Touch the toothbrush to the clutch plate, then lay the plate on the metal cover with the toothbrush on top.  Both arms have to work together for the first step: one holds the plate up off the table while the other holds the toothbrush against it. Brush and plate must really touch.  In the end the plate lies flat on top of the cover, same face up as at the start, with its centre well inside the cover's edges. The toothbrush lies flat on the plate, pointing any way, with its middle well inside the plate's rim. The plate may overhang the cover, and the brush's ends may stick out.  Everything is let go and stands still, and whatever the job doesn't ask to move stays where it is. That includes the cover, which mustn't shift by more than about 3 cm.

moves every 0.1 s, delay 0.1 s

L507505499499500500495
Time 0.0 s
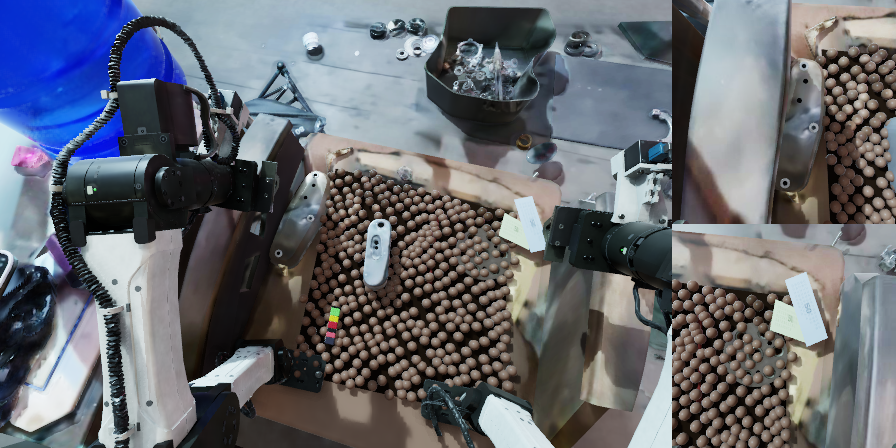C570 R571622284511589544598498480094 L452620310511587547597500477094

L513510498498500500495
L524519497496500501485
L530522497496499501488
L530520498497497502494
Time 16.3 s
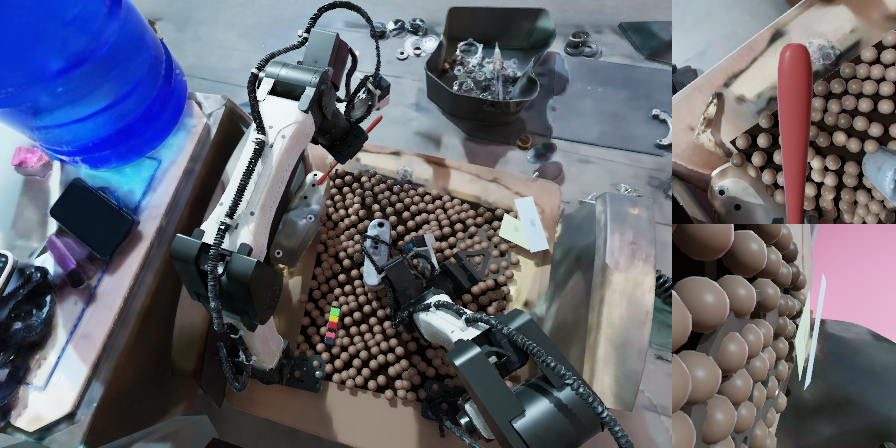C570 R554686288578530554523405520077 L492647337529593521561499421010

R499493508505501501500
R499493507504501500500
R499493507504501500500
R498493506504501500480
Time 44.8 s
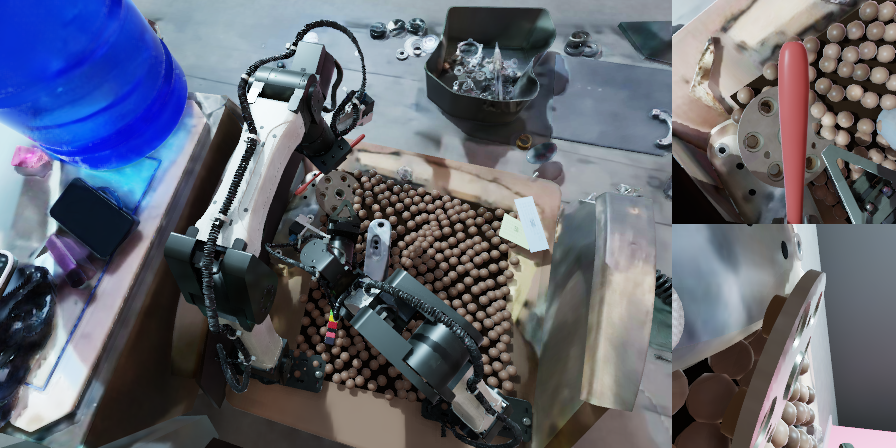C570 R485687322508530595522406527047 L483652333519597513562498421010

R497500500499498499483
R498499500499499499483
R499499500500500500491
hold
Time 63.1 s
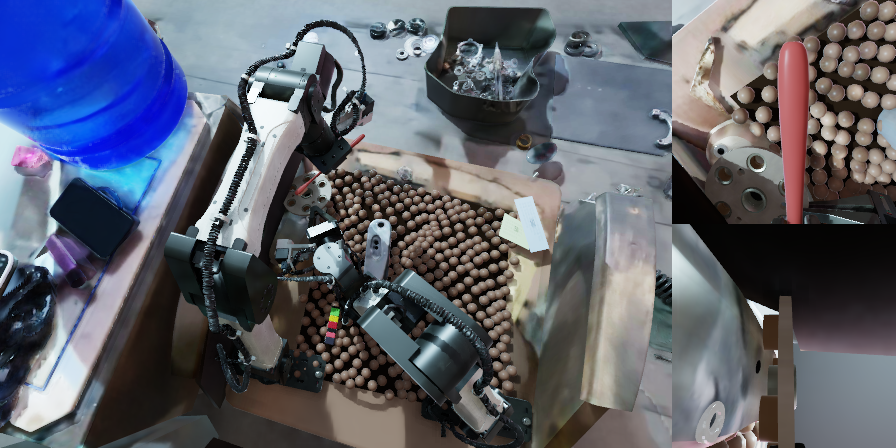C570 R469680320463522590492402520007 L483652333519597513562499421010

R501505499498500499507
R503495502
R503489504503502503500
R503489504503502503500
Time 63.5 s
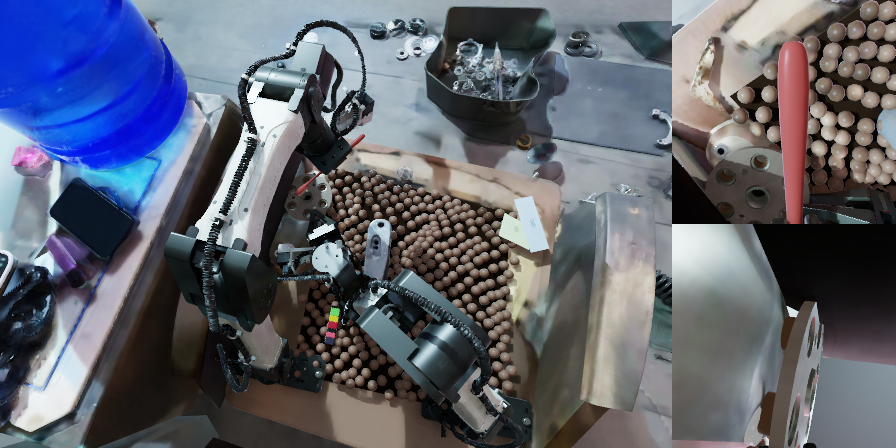C570 R468684319462527588488404525016 L483652333519597513562499421010

R503490504503502503500
R502490503503502503511
R502490503503502503511
R502491502503502503507
R502494502502501502500
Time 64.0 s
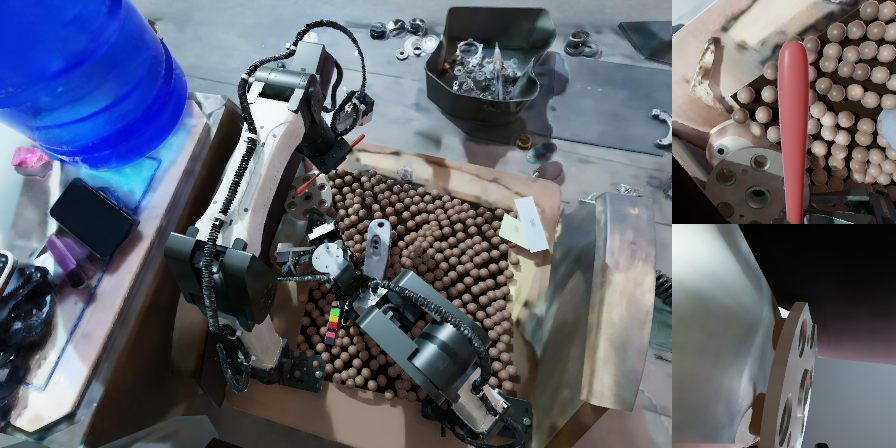C570 R468683319462525589490403523026 L483652333519597513562499421010

R502496501
R501496501
R501496500501501501513
R500496500501501501513
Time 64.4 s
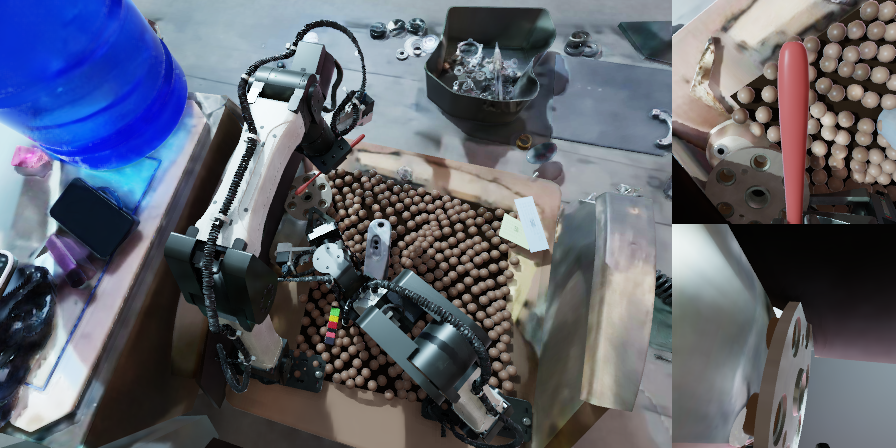C570 R468682319461525589490403523030 L483652333519597513562499421010

R501498500501501500507
hold
R502501500
R502502500
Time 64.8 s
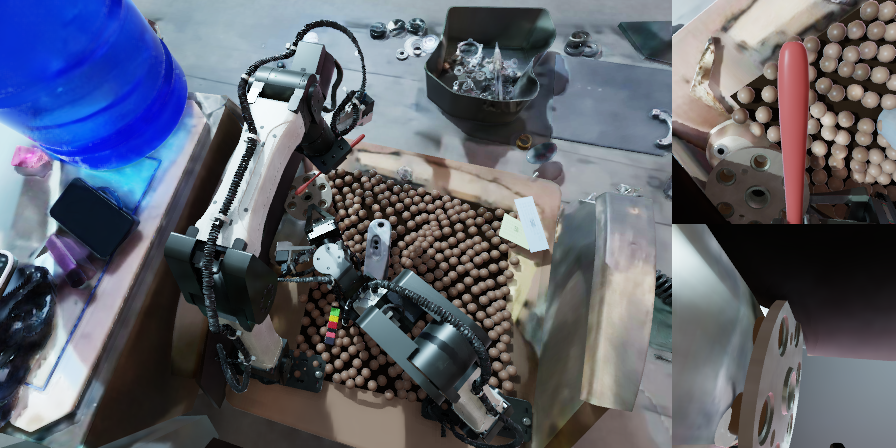C570 R468681319462523590492403521039 L483652333519597513562499421010

R501501500499500499513
R500501500499500499513
R500501500499500499507
R499502499
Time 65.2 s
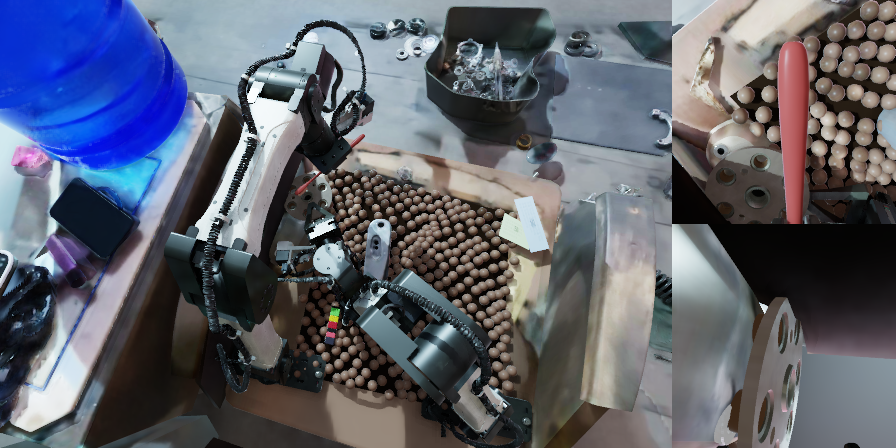C570 R468681319462523590492403521052 L483652333519597513562499421010

hold
hold
hold
hold
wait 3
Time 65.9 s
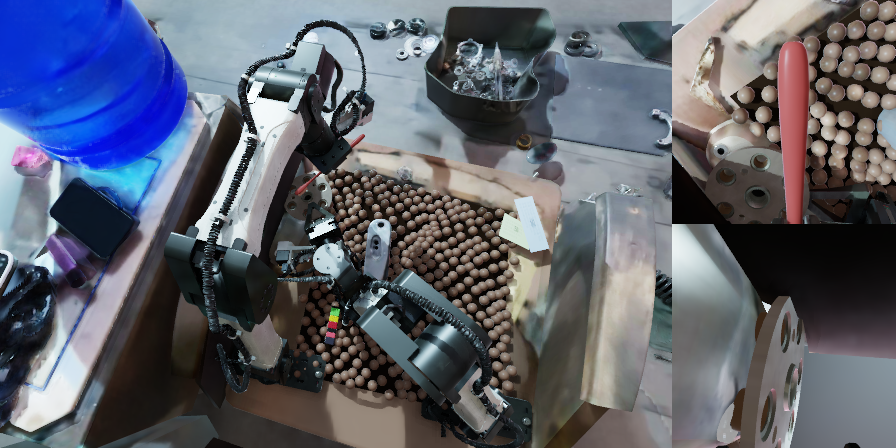C570 R469681319463524590491403522052 L483652333519597513562499421010

hold
hold
R501500498
R501500496
R504497490 L496505499499499503491
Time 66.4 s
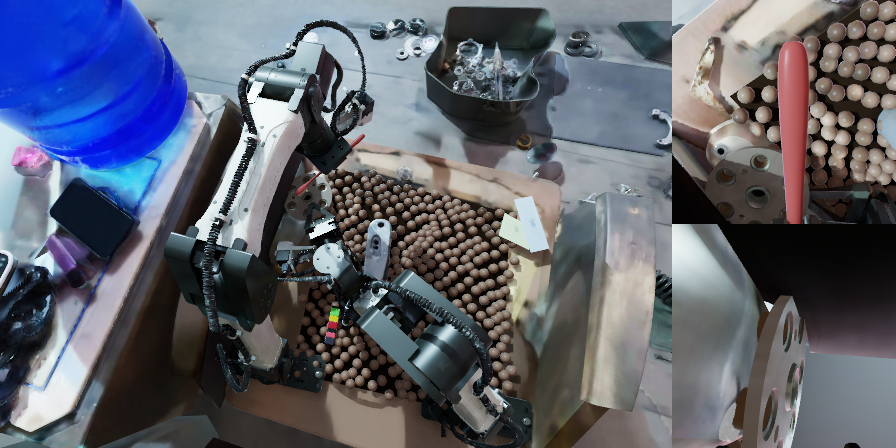C570 R469682319463524590491403522052 L483652333519597513562499421010

R507494484 L493511498499499505491
R509485479 L484523495497499511491
R508479477 L478535491495499515491
R507480483 L480530494497499514491
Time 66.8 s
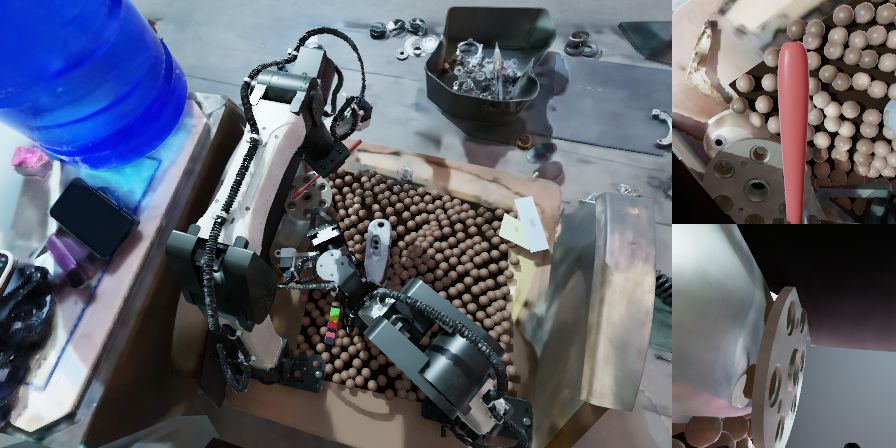C570 R471680315462525589490403523052 L480656331514599510562499422010

R507479484 L481529498499500513491
R508482485 L482526501501500512491
R509483484 L483527500501500511491
R506489488 L487519502501501509491
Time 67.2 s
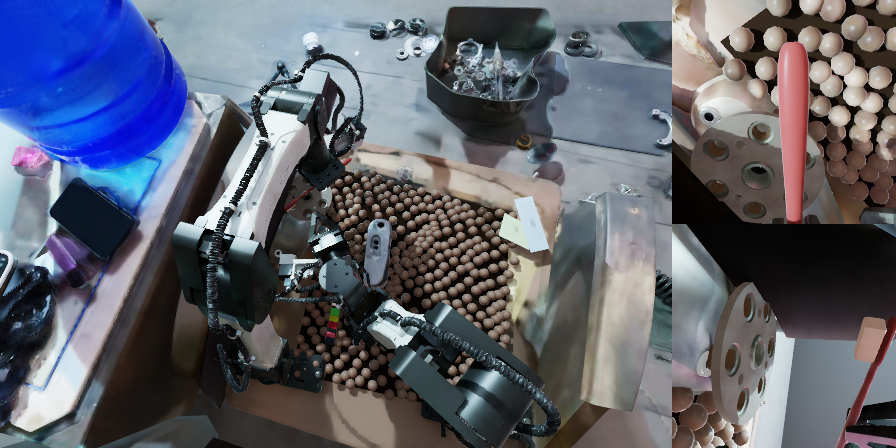C570 R473669309461522589492403521052 L474667328501600504563503422010

R505496492 L490516504502501506491
R505502493498501498500 L491515505502501504491
R505502493 L491518502501501504491
R504499494 L492515501501501504491
